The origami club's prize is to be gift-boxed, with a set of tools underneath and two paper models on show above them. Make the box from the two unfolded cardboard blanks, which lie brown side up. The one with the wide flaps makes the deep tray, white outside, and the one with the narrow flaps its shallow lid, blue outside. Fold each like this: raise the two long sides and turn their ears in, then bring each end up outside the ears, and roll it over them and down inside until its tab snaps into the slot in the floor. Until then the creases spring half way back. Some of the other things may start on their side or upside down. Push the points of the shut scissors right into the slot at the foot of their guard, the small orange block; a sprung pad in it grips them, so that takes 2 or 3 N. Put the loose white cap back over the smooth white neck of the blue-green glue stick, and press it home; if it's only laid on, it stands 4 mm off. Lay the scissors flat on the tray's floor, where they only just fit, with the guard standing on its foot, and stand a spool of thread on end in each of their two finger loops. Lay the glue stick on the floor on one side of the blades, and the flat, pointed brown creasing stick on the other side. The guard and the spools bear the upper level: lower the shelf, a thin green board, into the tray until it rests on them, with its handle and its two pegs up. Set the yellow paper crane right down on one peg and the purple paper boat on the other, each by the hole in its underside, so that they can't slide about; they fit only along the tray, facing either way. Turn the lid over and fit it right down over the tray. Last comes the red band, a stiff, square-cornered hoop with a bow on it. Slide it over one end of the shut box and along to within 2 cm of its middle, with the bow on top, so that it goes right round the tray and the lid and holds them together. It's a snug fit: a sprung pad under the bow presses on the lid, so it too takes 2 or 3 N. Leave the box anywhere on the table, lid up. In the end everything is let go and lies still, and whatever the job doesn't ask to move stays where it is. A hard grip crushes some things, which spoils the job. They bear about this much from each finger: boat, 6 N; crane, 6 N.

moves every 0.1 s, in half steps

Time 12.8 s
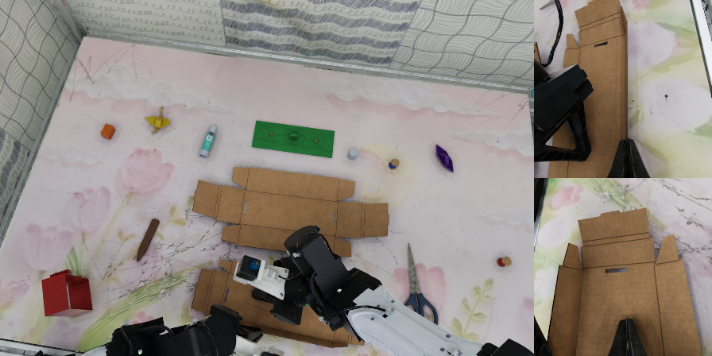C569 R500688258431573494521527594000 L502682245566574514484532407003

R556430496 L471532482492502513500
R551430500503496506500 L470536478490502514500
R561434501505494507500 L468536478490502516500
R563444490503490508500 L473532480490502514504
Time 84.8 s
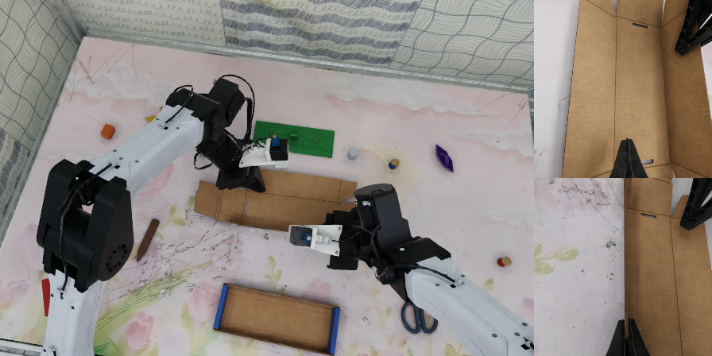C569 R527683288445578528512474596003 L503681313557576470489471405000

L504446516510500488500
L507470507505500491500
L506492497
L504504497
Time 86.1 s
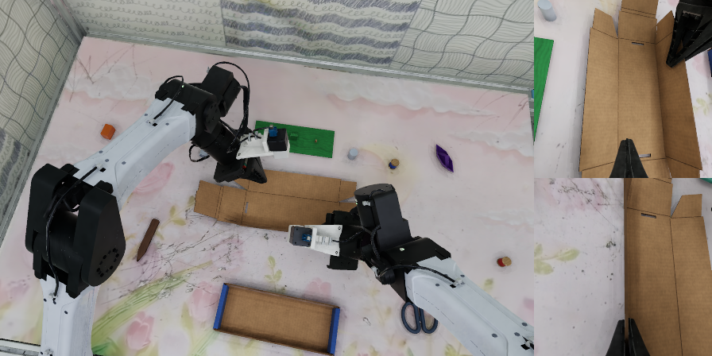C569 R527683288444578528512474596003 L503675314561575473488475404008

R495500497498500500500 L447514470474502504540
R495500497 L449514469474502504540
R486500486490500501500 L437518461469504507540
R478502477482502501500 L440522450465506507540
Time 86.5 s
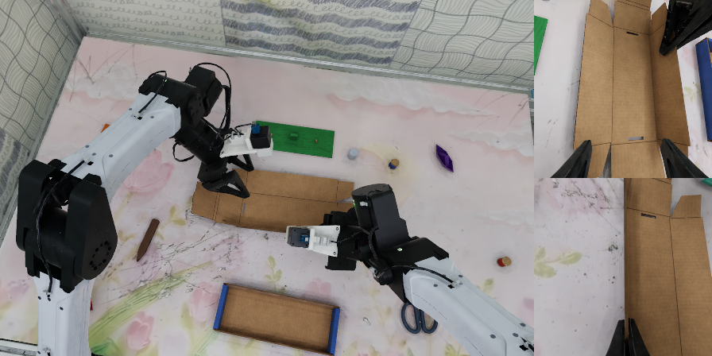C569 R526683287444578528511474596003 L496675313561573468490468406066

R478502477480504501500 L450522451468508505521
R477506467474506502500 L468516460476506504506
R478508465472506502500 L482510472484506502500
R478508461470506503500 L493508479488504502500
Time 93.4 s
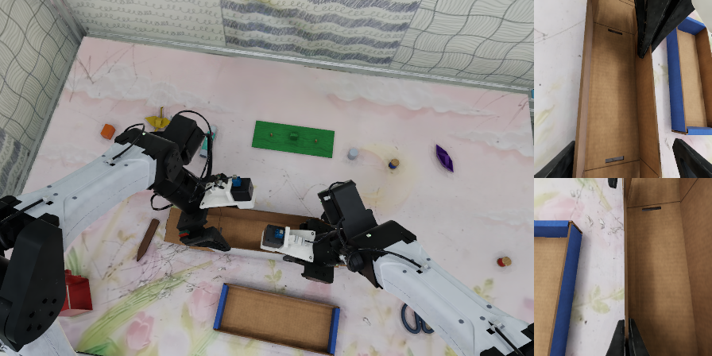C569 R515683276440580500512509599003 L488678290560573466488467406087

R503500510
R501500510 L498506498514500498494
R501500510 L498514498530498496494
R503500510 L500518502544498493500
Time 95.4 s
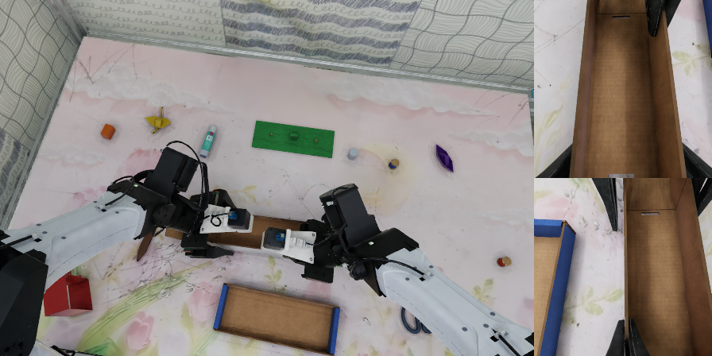C569 R514683278439579507513502599003 L488687291564577493488501401082

R502502484 L497526505
R502502484 L497526505
R502502484 L497526505
R502502484 L494522503
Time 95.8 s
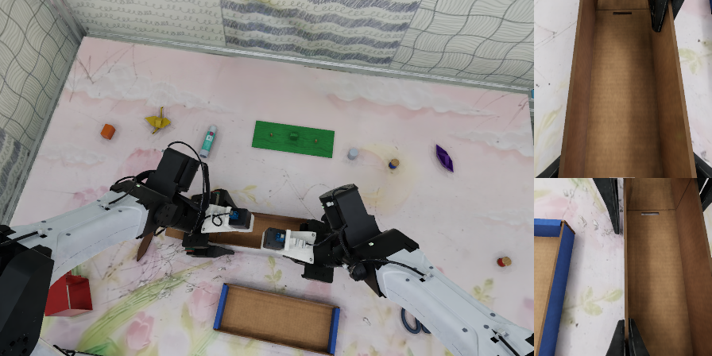C569 R514683278439579507513501599003 L489688292564577494488502401082

R502502484 L494516499
R502502484 L495510497
R502502484 L495510497
R502502484 L497508496
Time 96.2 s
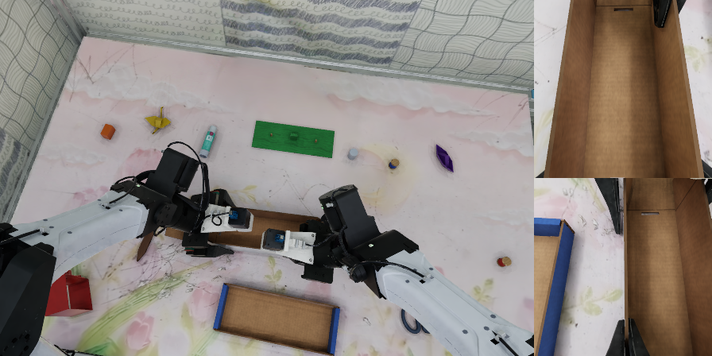C569 R514683278440580508513499599003 L488689292564577494488502401082

R502502484 L497508496
R502502484493500497500 L497508496
R502502486494500499500 L499506496
R502502486494500499500 L499506496
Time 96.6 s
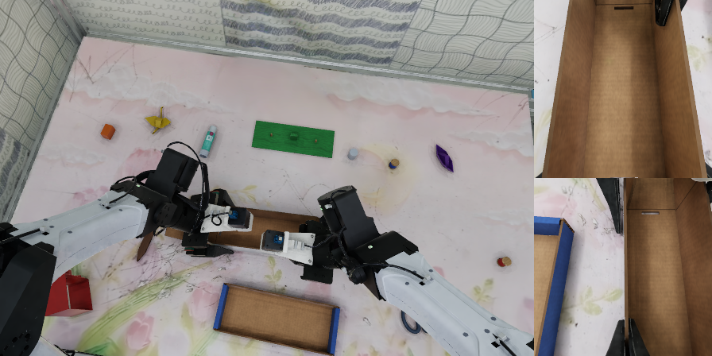C569 R514683278441580509512498599003 L488689292564577494488502401082

R502504486492500499500 L499506496
R502504486492500499500 L499506496
R502502490494500501500 L499504496
R501502492 L499504496
R499500492 L500504498
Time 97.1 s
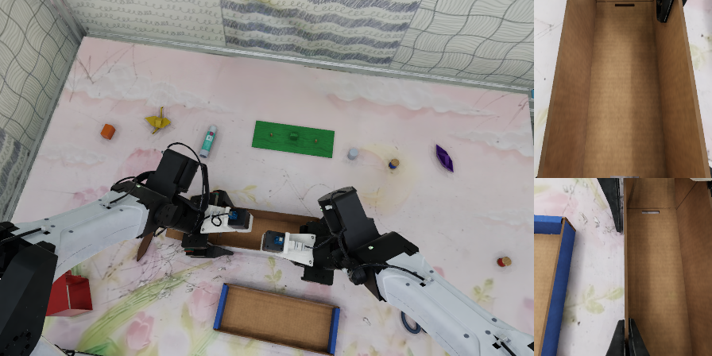C569 R515683277441580508513499599003 L488690291563577493488501401082

R497500492
R497500494
R499500496
R499500496
R497500494
R497500494
R497500496
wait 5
R500502498498500500540 L500502500500500500495
R500502498498500500540 L500502500500500500495
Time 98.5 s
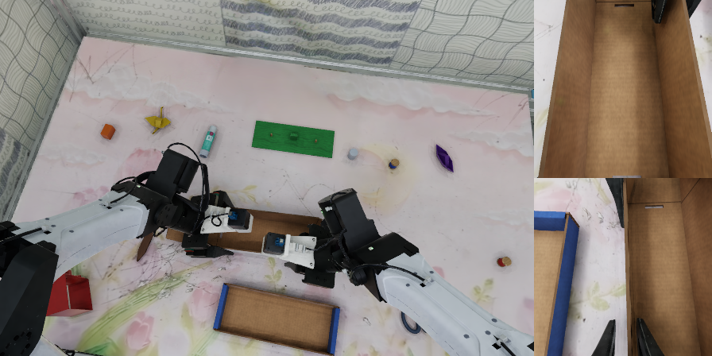C569 R516684275443582505513503599030 L488690291564577493488501401080

R497496505502498502540 L500500500500500502494
R489488520509498505540 L498502502500500502494
R487486520511498504537 L498502502500500502494
R487486520511498504517 L498502502500500502495
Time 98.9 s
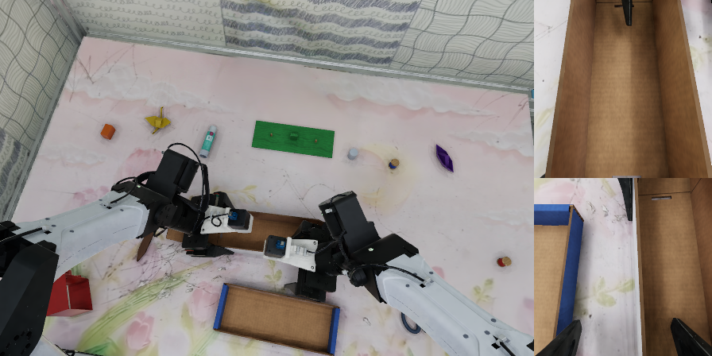C569 R516685274443582504514505599084 L488690291564576493488501401077

R489486520509498505500 L498502502500500502495
R493488519509498505500 L498502502500500502507
R494492513505498503500
R496498503
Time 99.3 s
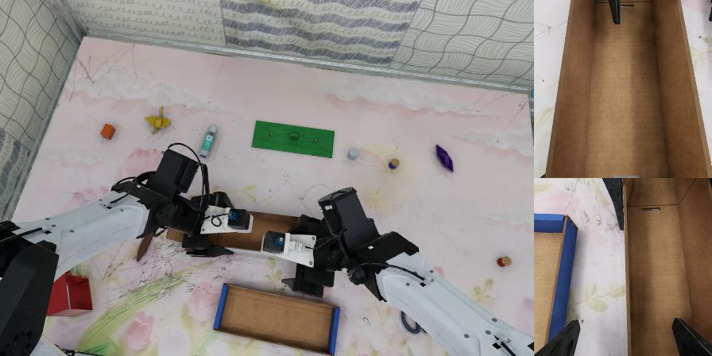C569 R515683276442581507514501599086 L488690291564576493488501401077

R508478497
R519456495
R529436494
R535418493
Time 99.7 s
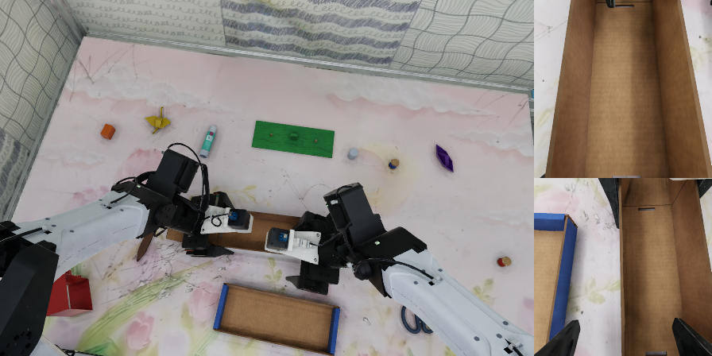C569 R518679278443582508514500599086 L488690291564576493488501401077

R553432500499498494500
R565456502494498487500
R571480501491496483500
R568492496491496481500
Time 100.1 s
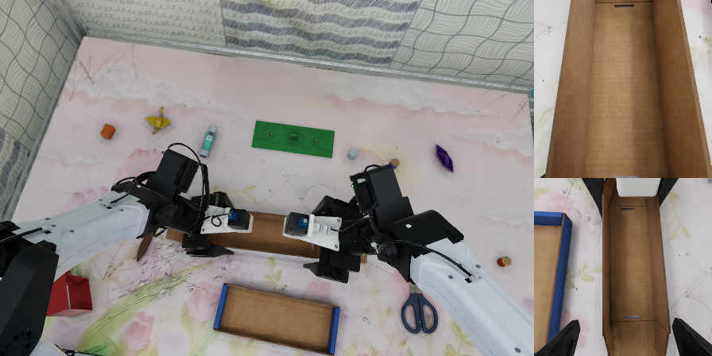C569 R526671282445583510514498599086 L488690291564576493488501401077

R559502491489496481500
R551508490489496481500
R543510491489498483500
R537510490492498485500
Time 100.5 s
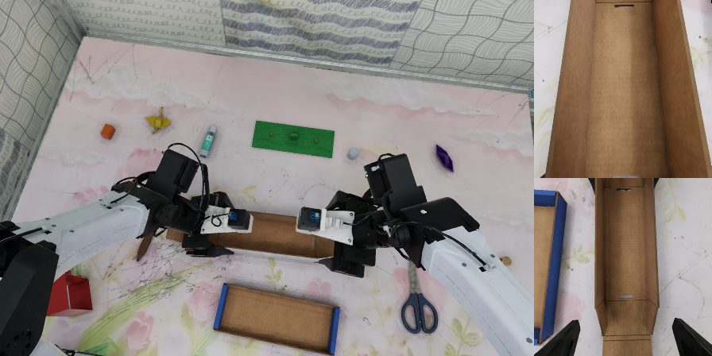C569 R532670283450586508513499599086 L488690291564576493488501401077

R533508491492498487500
R531506491492498489500
R529504494492500489500
R529504494492500489500
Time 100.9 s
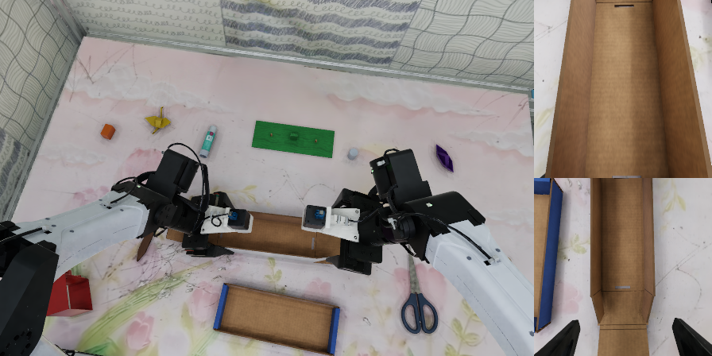C569 R535670285453588507512499599086 L488690291564576493488501401077

R525504490493500491500
R521506489493500493500
R516506485493500495500
R512506486493500495500
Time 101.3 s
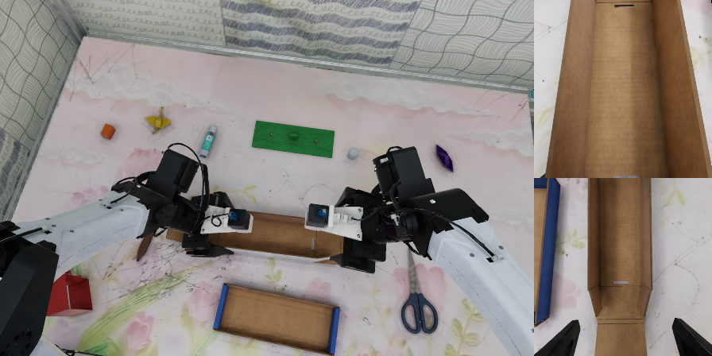C569 R537670285455589507512499599086 L488690291564576493488501401077

R512506486493500495500
R512506486493500495500
R510504488493500497500
R507504493
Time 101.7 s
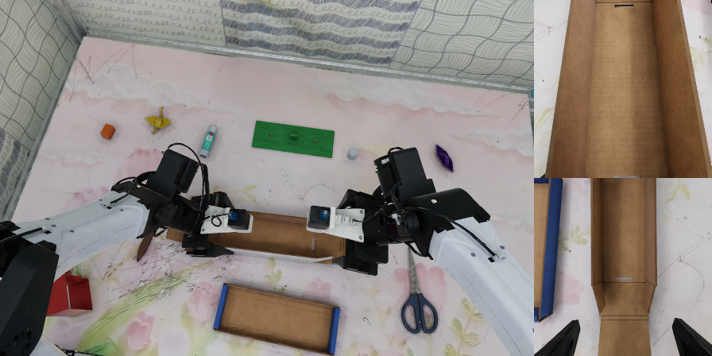C569 R538671284456590505512501599087 L488690291564576493488501401077

R503502495
hold
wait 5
R494514503501502492500
R490530501500502484500
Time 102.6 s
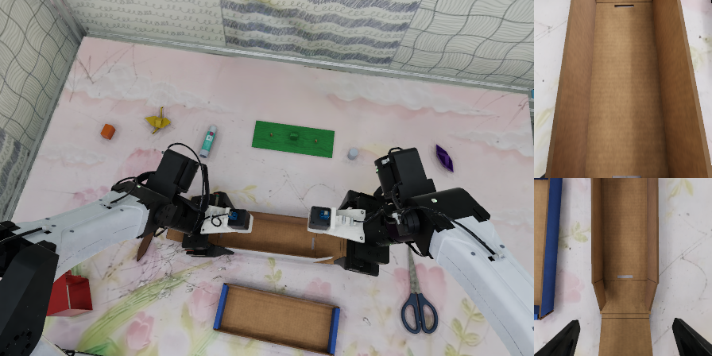C569 R539672283458591504512501599087 L488690291564576493488501401077

R490542501497502478500
R486542502497502478500
R491534505499504482500
R495520509502504488500
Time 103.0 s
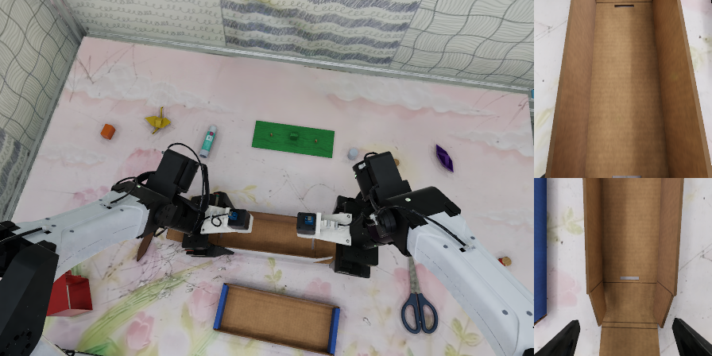C569 R537678283467595501511503599087 L488690291564576493488501401077

R495514509502504490500
R493514507503504491500
R491518505502504490500
R490520503502504490500
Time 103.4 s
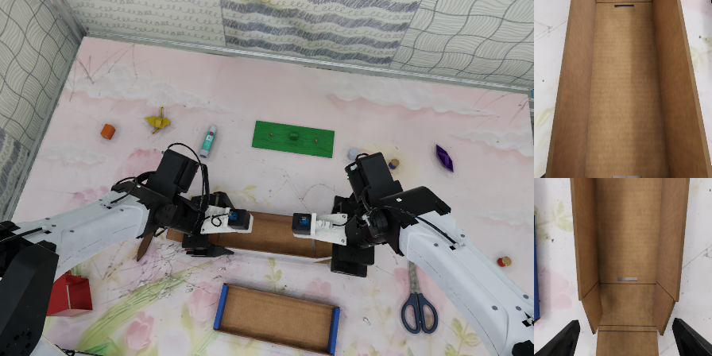C569 R537680283472596501511502599087 L488690291564576493488501401077

R490522503500504490500
R493518505501504492500
R495510505501504496500
R495504505
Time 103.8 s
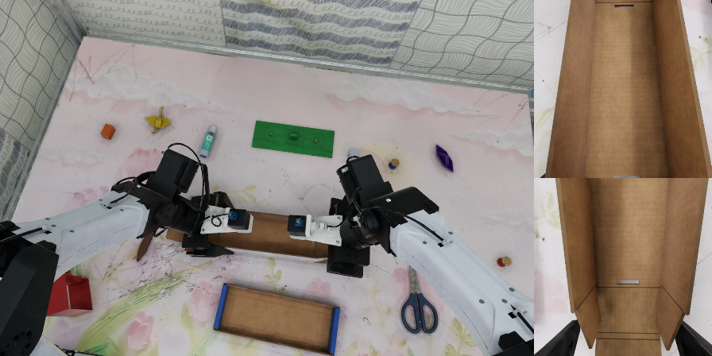C569 R537683283476597501512502599087 L488690291564576493488501401077

R495500505
R494500503
R494500503
R494500501
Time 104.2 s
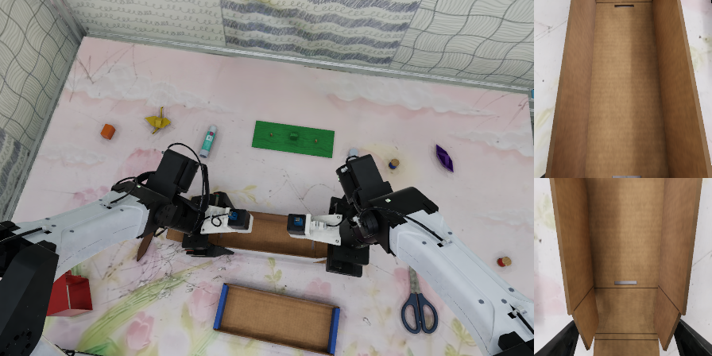C569 R536683284476597502512501599087 L488690291564576493488501401077

R496500501
hold
hold
R500500498500500500495
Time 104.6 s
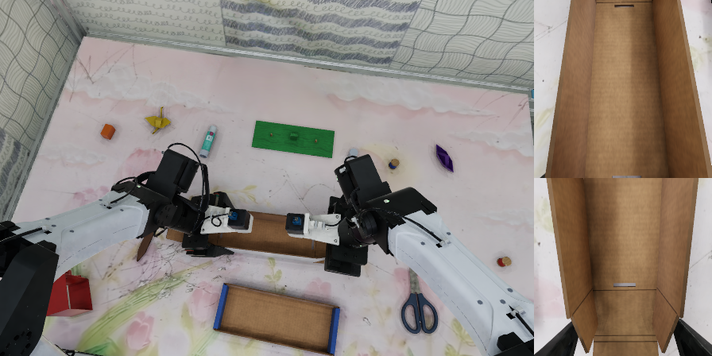C569 R536683284476597502513501599086 L488690291564576493488501401077

R500500498500500498495
R500500498500500498494
R500500498500498500494
R502500498500500500494
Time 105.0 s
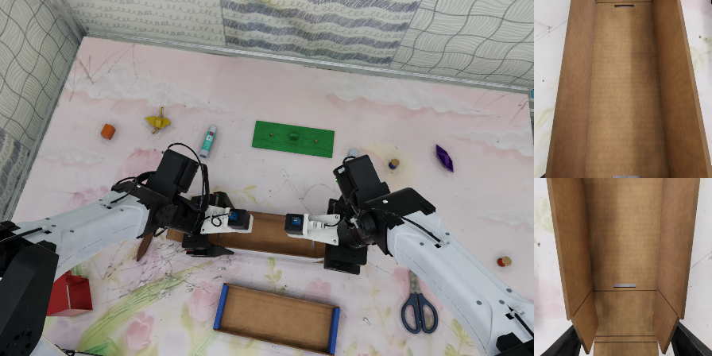C569 R536683284476597502513501599077 L488690291564576493488501401077

R502500498498500500494
R502500498498500500494
R502500498500500500494
R502500498500500500494
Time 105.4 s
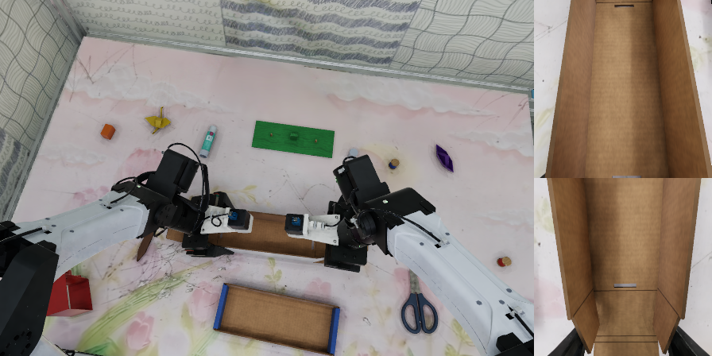C569 R536683284476597502513501599068 L488690291564576493488501401077

R502500500500500500494
R502500500500500500494
R500500498500500500494
R500500498500498500494
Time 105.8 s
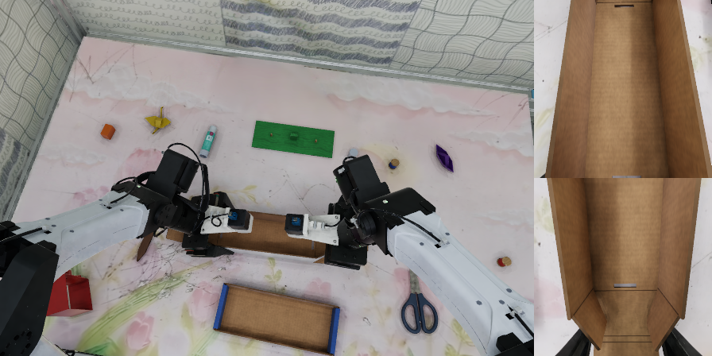C569 R536683284476597502513501599060 L488690291564576493488501401077

R500500498500498500494
R500500500500500500494
R500500498500500500494
R500500498500500500494
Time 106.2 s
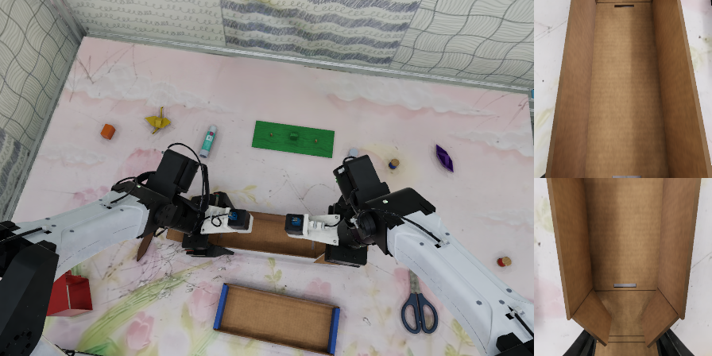C569 R536683284477597502513501599051 L488690291564576493488501401077

R500500500500500500494
R500498500500500500494
R500500500500500500494
R500498500500500500495
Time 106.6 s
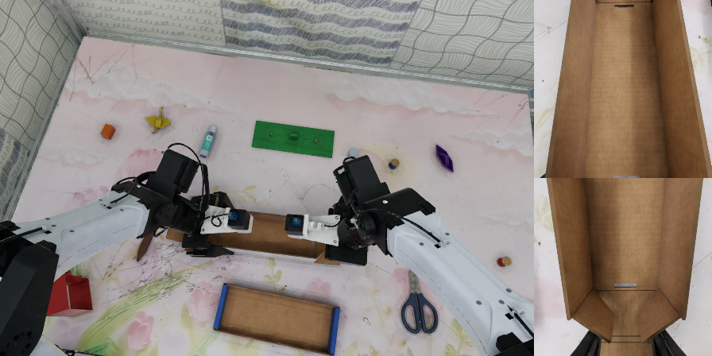C569 R536683284477597502513501599043 L488690291564576492488501401077

hold
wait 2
R510474499
R520448497498502502500
R534442497493526505500
